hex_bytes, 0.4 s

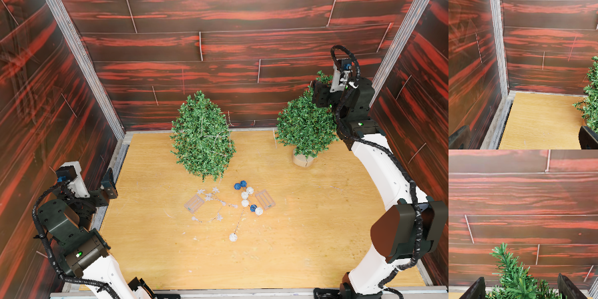R 314 461 671, -4 7 100, 100 -2 5, 66. L -377 538 383, -13 3 99, 99 1 13, 90. Camera 879, -2 76 65, 100 3 0

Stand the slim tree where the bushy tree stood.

7647FC7FE8057D87F8B7E800800800800800800003
